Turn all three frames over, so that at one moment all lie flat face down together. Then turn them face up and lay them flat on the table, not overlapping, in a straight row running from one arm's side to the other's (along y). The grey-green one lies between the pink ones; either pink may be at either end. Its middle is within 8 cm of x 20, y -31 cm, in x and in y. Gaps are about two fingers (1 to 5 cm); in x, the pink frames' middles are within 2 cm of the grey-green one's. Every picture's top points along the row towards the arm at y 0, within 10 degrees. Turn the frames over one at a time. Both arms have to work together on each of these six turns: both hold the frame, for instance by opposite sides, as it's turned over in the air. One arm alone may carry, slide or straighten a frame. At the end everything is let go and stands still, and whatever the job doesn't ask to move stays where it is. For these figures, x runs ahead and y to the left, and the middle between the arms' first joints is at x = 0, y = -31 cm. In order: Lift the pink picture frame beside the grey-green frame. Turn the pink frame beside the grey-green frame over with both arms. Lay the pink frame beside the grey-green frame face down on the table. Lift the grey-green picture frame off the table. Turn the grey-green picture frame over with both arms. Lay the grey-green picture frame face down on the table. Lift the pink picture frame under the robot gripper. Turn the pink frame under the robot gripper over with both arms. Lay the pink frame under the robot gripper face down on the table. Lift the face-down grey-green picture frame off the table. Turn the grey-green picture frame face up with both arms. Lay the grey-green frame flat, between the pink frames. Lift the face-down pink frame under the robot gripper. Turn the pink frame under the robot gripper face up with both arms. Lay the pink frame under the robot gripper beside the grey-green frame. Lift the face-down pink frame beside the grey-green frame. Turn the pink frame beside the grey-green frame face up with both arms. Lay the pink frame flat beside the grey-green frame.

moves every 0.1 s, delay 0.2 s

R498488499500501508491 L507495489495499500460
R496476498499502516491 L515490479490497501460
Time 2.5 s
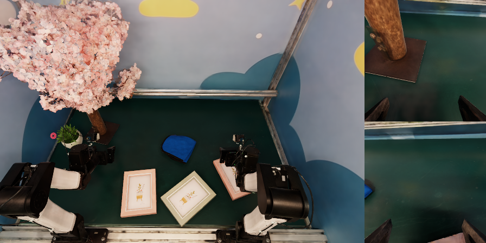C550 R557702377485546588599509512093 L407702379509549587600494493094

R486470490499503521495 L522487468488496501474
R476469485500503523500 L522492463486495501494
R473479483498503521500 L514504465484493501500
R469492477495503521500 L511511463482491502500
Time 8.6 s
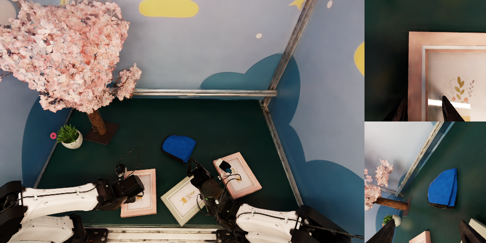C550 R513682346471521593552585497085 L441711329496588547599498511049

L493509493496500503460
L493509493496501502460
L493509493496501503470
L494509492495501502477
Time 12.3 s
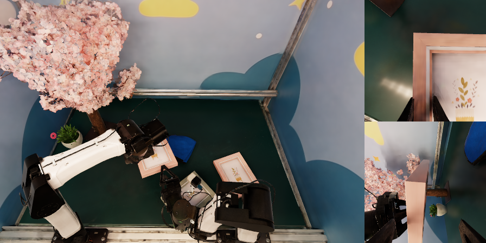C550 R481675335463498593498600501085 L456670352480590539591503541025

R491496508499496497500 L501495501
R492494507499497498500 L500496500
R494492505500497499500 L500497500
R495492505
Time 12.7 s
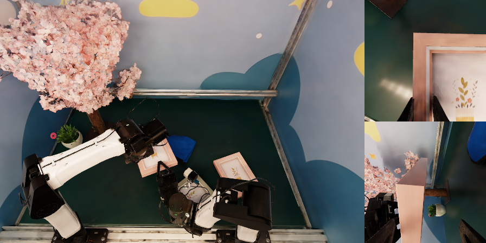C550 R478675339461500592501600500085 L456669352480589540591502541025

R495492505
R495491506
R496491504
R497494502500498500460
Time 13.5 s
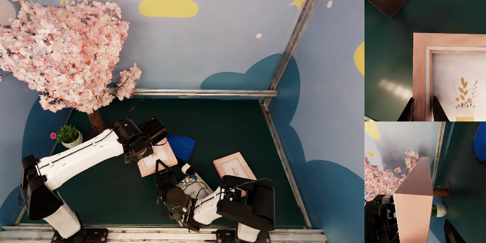C550 R476671342460499592500600501036 L456668352480589541591501541025

R499506499499498496481
R500505498500499496482 L501503498
R500505498500499496482 L500503497
R500505498500499496490 L500503497
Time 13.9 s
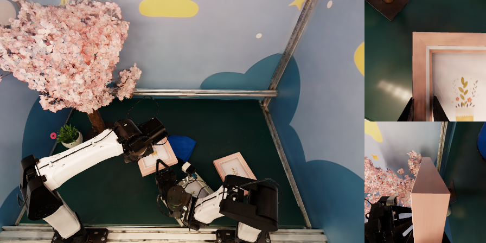C550 R476670343461499592497600500020 L456668353481588542591500541025

R500505498500499496490 L500503498
R500504499500499496490 L500502498
R500504499500499497490 L500502498
R499504499500499497490 L501502499
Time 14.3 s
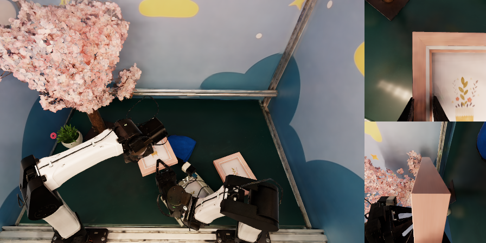C550 R477670342460499592498600500019 L456668353481589542591500541025

R499503499
R499503499
R499502500
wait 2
L500501500499501501516
L500501500499500501516
L500501500499500501514
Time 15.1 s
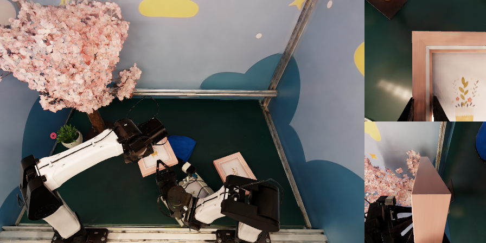C550 R477671342460500592499600500019 L456668353481589542591500541025

R500489501501502508490
R501480502501503514490 L499503499
R501479503501503514490 L499503499
R501480503501503514490 L502494502500503493540
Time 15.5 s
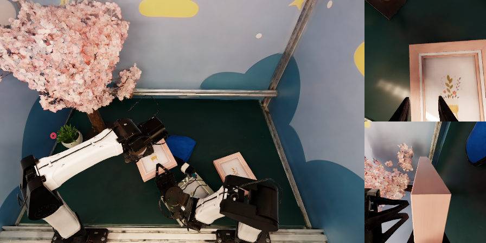C550 R476676341457507590513599499019 L457668353482589542591499541039

R501481502501503513490 L505483504501505485540
R507484500501495511490 L511475502503507477526
R513488497501487507490 L513469500505508473506
R519492494500480504490 L516474499505508472500
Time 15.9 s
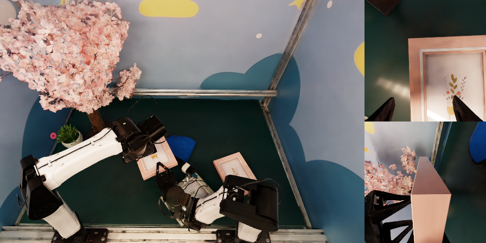C550 R476674342458503591506600499019 L457667353487591540592496540079

R520494493500476502490 L518481502504509472500
R514496491500472501490 L517488505504508472500
R509503487500469499490 L517489506505508471500
R507509484499467497490 L515486505507509470500
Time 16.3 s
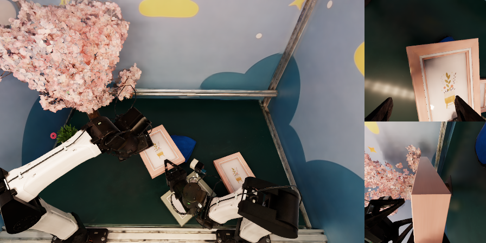C550 R485670343448499585499600500019 L459660352513590542589471536083

R505510481499466496490 L514483505509509468500
R504508480499465497490 L512481504510509468500
R504506478499464498490 L511481503511510468500
R504507477499464498490 L509480501512511468500
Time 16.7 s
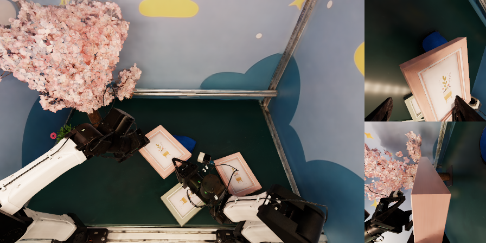C550 R492670344430499572499600500019 L459660353536583542579449533083

R504506475499464498490 L507480499512512468500
R503505474499463499490 L505479496513513468500
R503504475499463499490 L504479493514514468500
R503501477500463500490 L502481488515515469500
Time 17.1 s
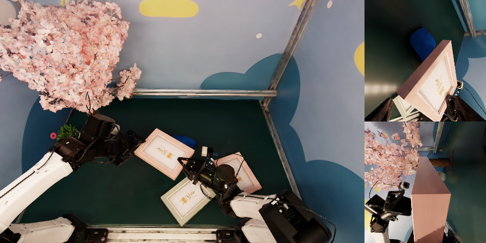C550 R497671343413501550500600498019 L456660352561567543561426529084

R504493479503464502490 L500482484516516469500
R505490480505465502490 L503485478516518469500
R507492480504465502490 L506488473515519470500
R505494480504473501490 L508489479515521470500
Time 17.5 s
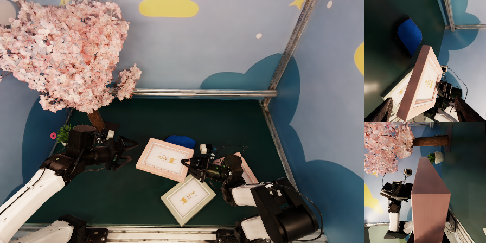C550 R500673343404502528500600494019 L453662349577549542543413522084

R503498481503481501490 L507489487516521471500
R501500483501488500490 L505495492516521471500
R501502488500493500490 L504502490517521472500
R501503493499495499490 L510499488518519479500
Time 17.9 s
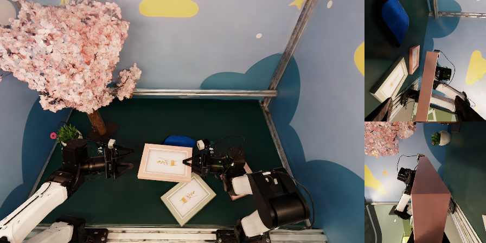C550 R501670340400499507499600498019 L452668344591525532520404518084

R502503495499497499490 L515495488520518484500
R501503496 L524492484519518488500
R501502498 L529487482518518491500
L530480481518516493500
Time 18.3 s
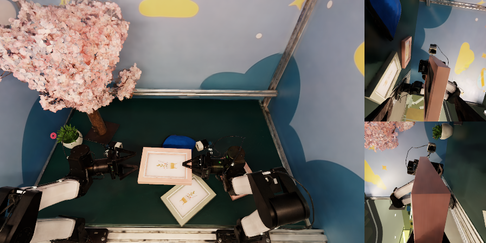C550 R501670338400499502499600498019 L455676346597509521505402517084

L522476485517512495500
L517478490515509496500
L513484493511507497500
L510489494509506497500
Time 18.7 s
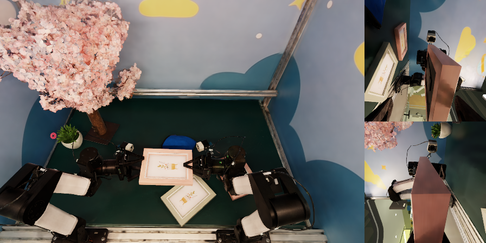C550 R502671338400500502500600497019 L463674342600504508503401510084

L510492493507506498500
L510491493507505498500
L510490493508505498500
L510491494507505498500
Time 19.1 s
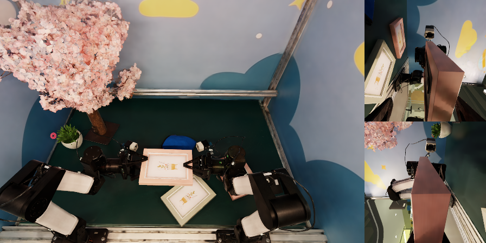C550 R502671338400500502500600497019 L467673341600503504502400508084

L508493495507504498500
L505494496506503498460
L502493497506502498460
L501492497507502498460
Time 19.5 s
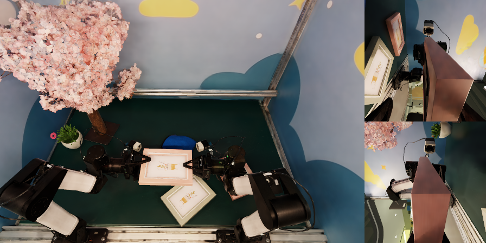C550 R501671338400500502500600497019 L469673340600503500503400507075

L501494496505501498460
R500498500 L500497495504501499464
R500496500 L499502494502501500481
R500496500 L500502494502502500481
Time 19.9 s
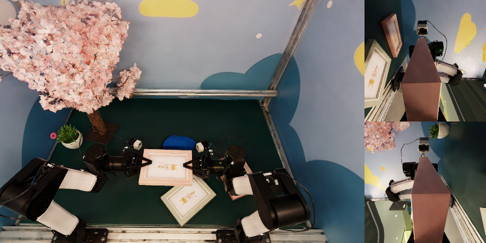C550 R501672338400501502501600496019 L470670341600501500501400504020

R500496500 L500502494502502500481
R500496500 L500502494
R500496500 L500502494
R500496500 L500502494
R500497500 L500502494
R500497500 L500503494
L500503494
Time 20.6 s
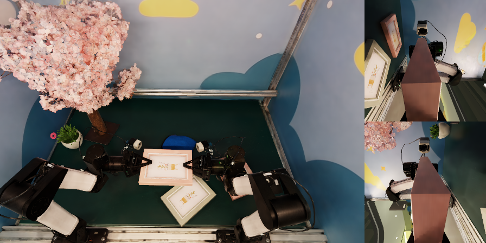C550 R501671338400500502500600496019 L470670341600500500500400503020

L500504494
L499504494
L499504494
R500500500523500500490 L500504494523501501490
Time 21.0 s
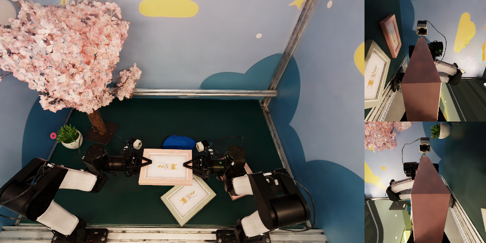C550 R501671338400500502500600497019 L470670341600500500500400502020

R500500500545500500490 L500504494546501501490
R500500500564499500490 L500505494565501501490
R500500500574499500490 L499506494575501501490
R500501500579499500490 L500507494579501502490
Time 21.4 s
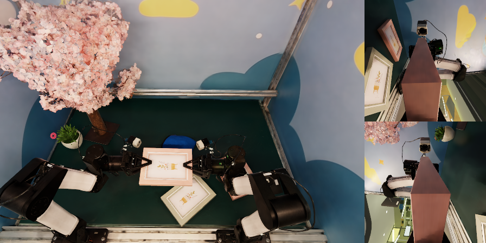C550 R501671338400500502500596526019 L470669340600500499500404473020

R500501499581499500490 L500507494581501502490
R500501499581499500490 L499508495582500502490
R500501498582499500490 L500508495582500502490
R500502497582498499490 L500508494582501502490
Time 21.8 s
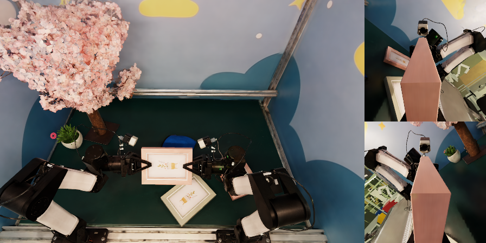C550 R501671339400500503502560580019 L470669340600500499499441419020

R500503495581497498490 L499509494582501502490
R500505493580496498490 L499510493581502503490
R500506493579496497490 L499510492580502503490
R500508493578496497490 L499511491579502504490
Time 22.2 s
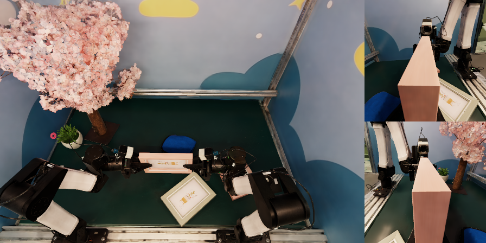C550 R502670340400499506506472596019 L470668340600499502503528404019

R500511493576496496490 L499512492578502504490
R500512493575497496490 L499513492577502504490
R500514494573497496490 L499514492576502504490
R500515495550497496490 L499514493552502504539
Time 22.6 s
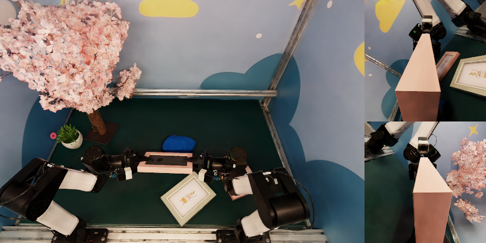C550 R502668340400498505504415553019 L470668340600498502503585447019

R500516496526497496490 L499516494529502504539
R500517497508498496490 L499515495511501504530
R500517499497499496490 L498508494506501502500
R500517500492500497490 L498505495503501501500
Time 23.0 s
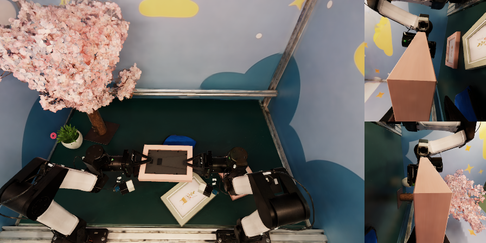C550 R501667339400498502502400497019 L470670340600499500501600495055

R500517501489500497490 L498503494
R500517501488500497490 L499501496
R500517501487500497490 L484500499500495500528
R500516501487500497490 L470498503500490500528
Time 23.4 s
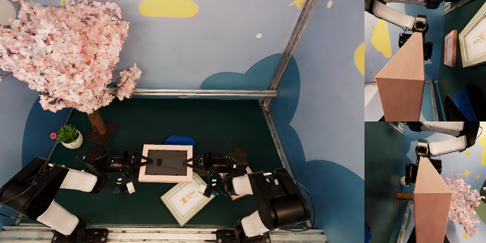C550 R501667339400499501501400491019 L470672339600501500499600499056

R500513500488500497490 L469497504501490499515
R500510500491500498490 L467498508501489499500
R500506500493500499490 L466503509501488499500
R500503500496500499490 L467503508500489499500
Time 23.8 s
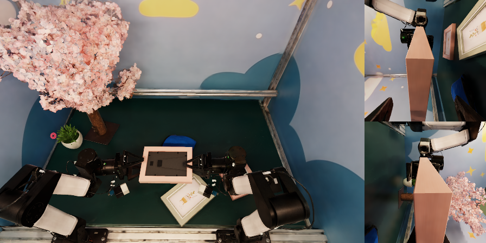C550 R501670339400501501499400497019 L462673340600501509499600499083

L480494505495490501500
L492485502489490503500
R500498500 L497478501482488504500
R500496500 L498480505475486505500
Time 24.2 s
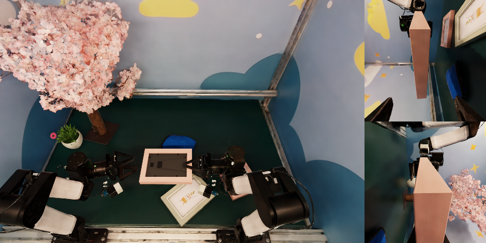C550 R501672339400502501498400504019 L453673342598502521499600497083

R500496500503500501490 L501487509467485506500
R500496500503500501490 L503492511463485506500
R500497500 L508497511462485506473
R500498500 L512499512462485506473
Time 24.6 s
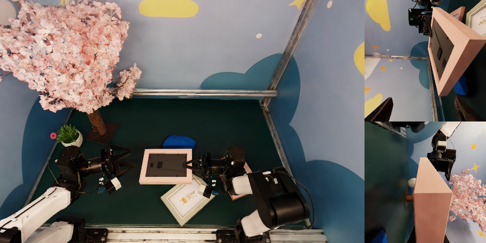C550 R501672339400502501498400504019 L454661342595508530496599486083

L515501512463486506485
L516500513465486506500
L517503513466487506500
L518504512467488506500
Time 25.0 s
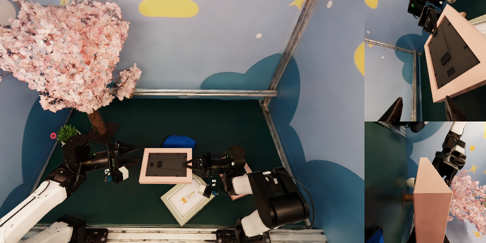C550 R501671339400501501499400501019 L459658344591525534493589455057

L519503512469489506500
R500502500 L519502512470490505500
R500502500 L520501511471491505500
R500502500 L520501510471492505500
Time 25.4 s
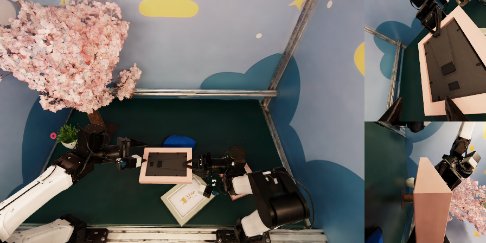C550 R501671339400501501499400501019 L467659346586542530490571430057

L521500508471493505500
L521500508471493505500
L521501507471493506500
L521502506471494507500
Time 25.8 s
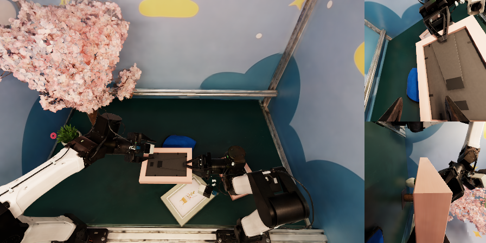C550 R501671339400501501499400501019 L475660350581556520491545411057

L520503505473494506500
L517504503476494506500
L513504500479495505500
L509502499485496503500
